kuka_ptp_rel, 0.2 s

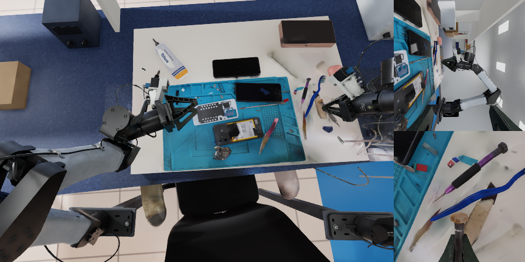R joints 3 105 66 -37 -19 -26, 369 -325 42, 21 35 -91, 55 -82 -18, 10. L joints -26 108 33 76 44 -90, 325 115 151, 35 -94 1, 0 0 100, 68. Camera 160 100 608, 22 1 -98, 1 -100 -1

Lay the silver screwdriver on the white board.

R: PTP_REL {A1 0.56, A2 0.17, A3 -0.38, A4 1.03, A5 -6.51, A6 5.82}
R: GRIP(0.0)
L: GRIP(67.9)
